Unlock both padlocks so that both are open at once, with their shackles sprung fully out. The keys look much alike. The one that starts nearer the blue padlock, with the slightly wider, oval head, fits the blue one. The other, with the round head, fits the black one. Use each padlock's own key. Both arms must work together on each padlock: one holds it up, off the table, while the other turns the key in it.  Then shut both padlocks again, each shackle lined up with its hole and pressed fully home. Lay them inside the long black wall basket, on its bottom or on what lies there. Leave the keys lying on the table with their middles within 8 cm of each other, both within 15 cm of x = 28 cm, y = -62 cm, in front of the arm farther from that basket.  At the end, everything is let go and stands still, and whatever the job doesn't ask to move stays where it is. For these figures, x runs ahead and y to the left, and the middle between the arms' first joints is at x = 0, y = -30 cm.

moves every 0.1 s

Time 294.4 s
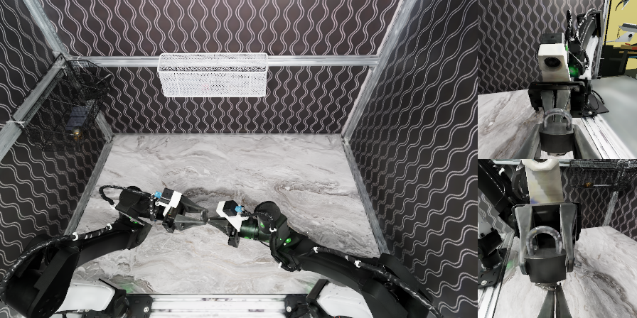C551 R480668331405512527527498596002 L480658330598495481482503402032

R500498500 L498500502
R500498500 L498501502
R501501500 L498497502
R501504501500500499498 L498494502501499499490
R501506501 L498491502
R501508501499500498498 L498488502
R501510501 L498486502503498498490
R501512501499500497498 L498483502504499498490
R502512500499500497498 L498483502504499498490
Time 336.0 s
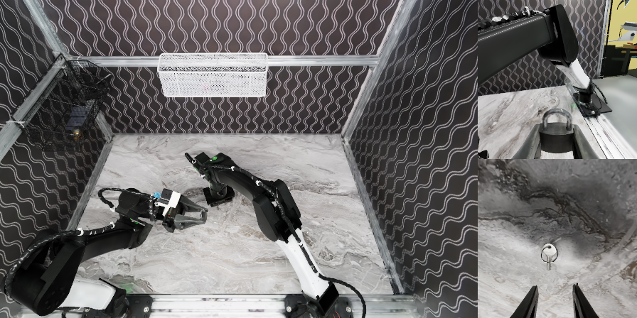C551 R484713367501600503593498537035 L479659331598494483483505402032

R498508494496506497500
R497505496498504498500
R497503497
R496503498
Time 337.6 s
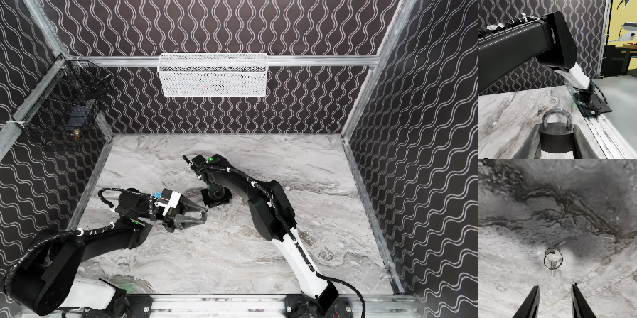C551 R482715367504600500594496533030 L479659331598494483483505402032

R497510503
R497509503
R497506503
R497504504
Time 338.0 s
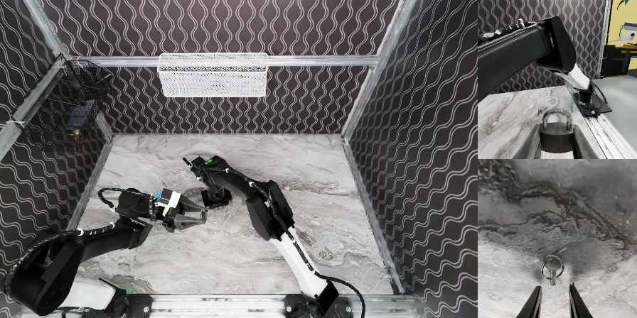C551 R482718367505600499594496533028 L479659331598494483483505402032

R497502504
R497502503
R498502502
R498502502
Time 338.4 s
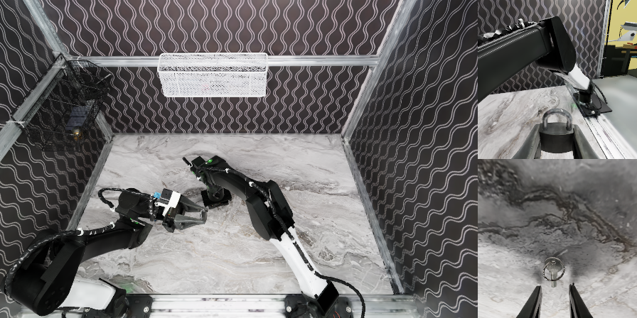C551 R482718367504600500594496533028 L479659331598494483483505402032

R498502502
R499502502
R499502501
hold
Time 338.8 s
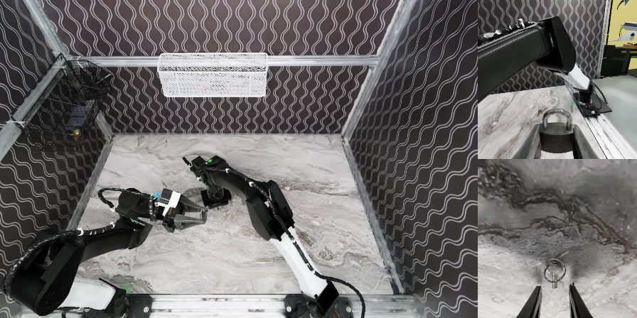C551 R481718368504600500594496533028 L479659331598494483483505402032

hold
R501502499
R502502498
R502501498
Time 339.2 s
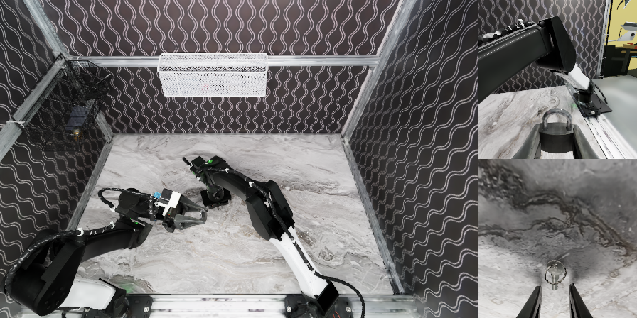C551 R481719368504600500594496534028 L479659331598494483483505402032

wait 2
R499498501
R499498501
R499498501
R499498501
R499498501
R499498501
R499498501
R499498501
R499498501
R499498501
R499498501
R499500501
R500502500
R501505499
R502508498
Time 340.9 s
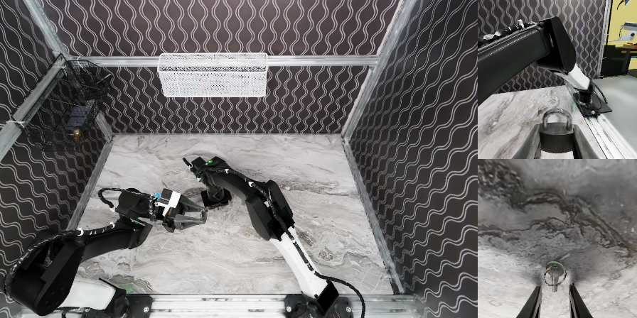C551 R481720368504600501594497534028 L479659331598494483483505402032

R503509496
R503506496
R504505495
R504505495
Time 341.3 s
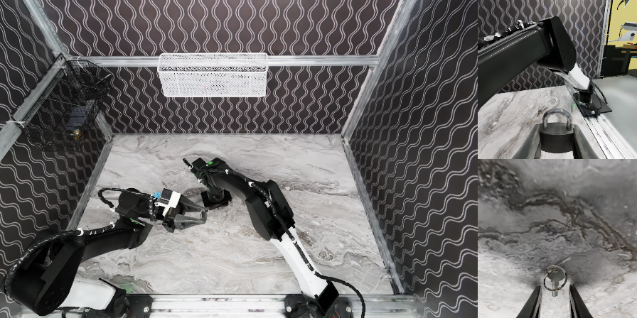C551 R481720368503600501594497534028 L479659331598494483483505402032

R504505495
R504505495
R504505495
R504505496
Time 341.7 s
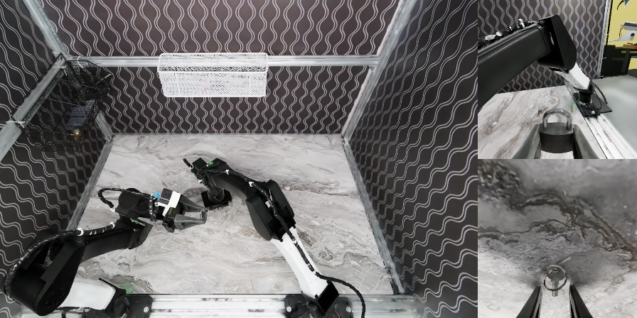C551 R481720368502600502594497534028 L479659331598494483483505402032

R504505496
R504505496
R504505496
R504505496
R504505495
R504502495
R504499494
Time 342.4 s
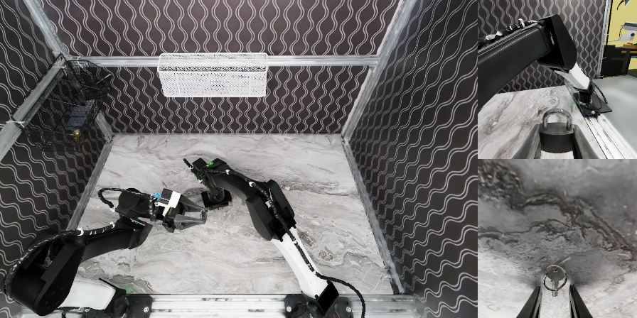C551 R481720368502600502594497534028 L479659331598494483483505402032

R503500494
R503500494
R504502494
R504505493
R504505493
R504505494498500498500
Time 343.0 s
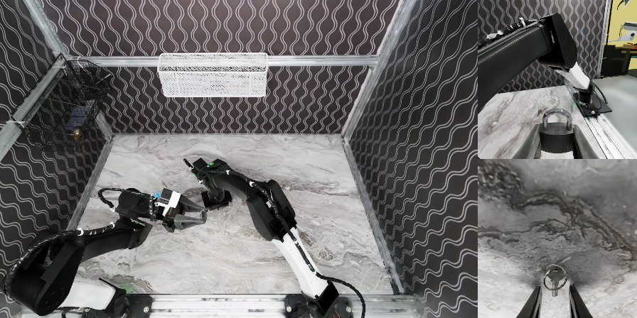C551 R481720368501600503594498534028 L479659331598494483483505402032

R504505494497500498500
R504505493497500498500
R504505493497500498500
R504505493497500498500
R504505493497500498500
R504505494497500498500
R504505493497500498500
R504505493497500498500
R502499495497502498500
R500493496497505498500
R500493496497505498500
R498494499498504499500
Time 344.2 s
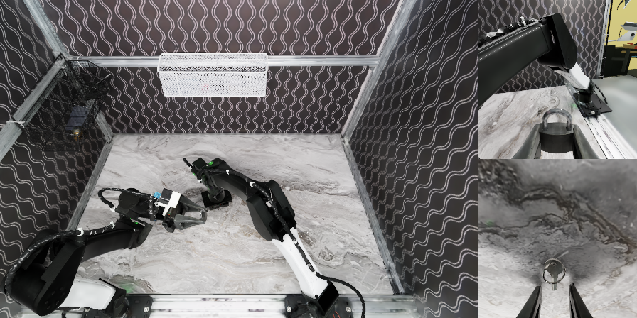C551 R482719367503600502595497532028 L479659331598494483483505402032

R499497499
hold
R499502500
R498505500
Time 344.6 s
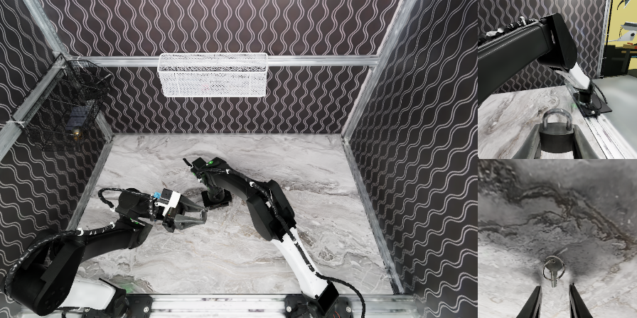C551 R482719367503600501595496531028 L479659331598494483483505402032

R499507499
R500508499
R500508498
R501508498
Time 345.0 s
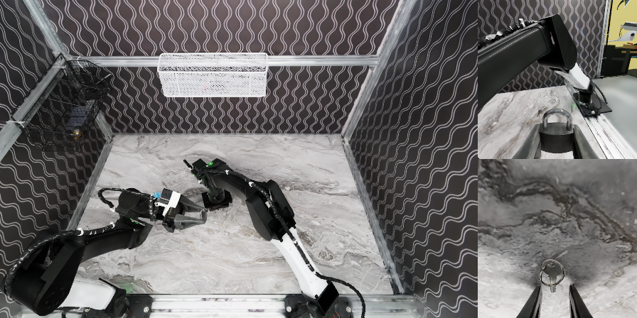C551 R482720366504600500595496531028 L479659331598494483483505402032

R499505499
R500505498
R501505498
R501505498
R501505498
R500505498
R501505498
R501505498
R501505498
R501505498
R501505498500501500472
R501505498499501500472
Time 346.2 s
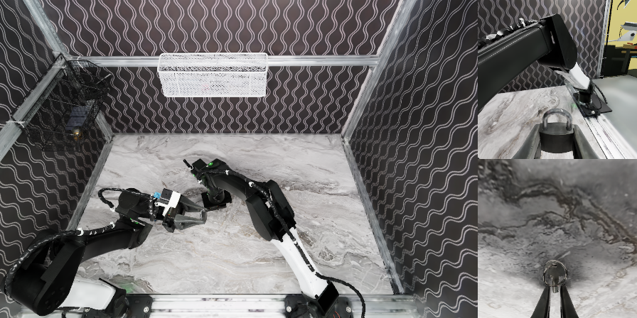C551 R481720367503600501595497531008 L479659331598494483483505402032

R502505499500501499489
R502505498
R503505498
R503505498
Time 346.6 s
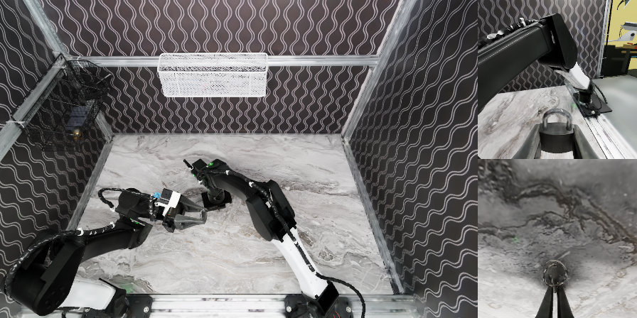C551 R481720367502600501595497530005 L479659331598494483483505402032

R503505498
R503505498
R503505498
R503505498
R503505498
R503505498
R503505498
R503505498
R504501497
R504497496
R505488495
R506479495
R509467493502501502496
R511456493505501505496
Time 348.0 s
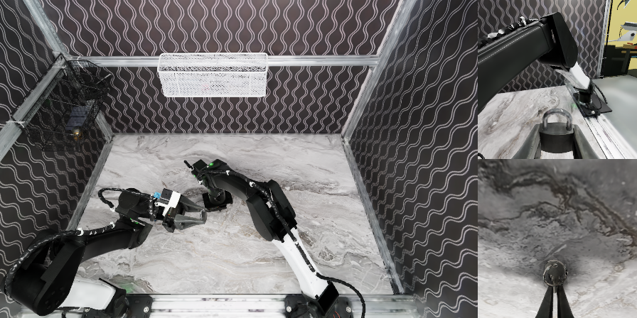C551 R484719364504600499595496530005 L479659331598494483483505402032

R513445497513503513496
R510437505520505521496
R508437510527507528496
R505440518532509533496
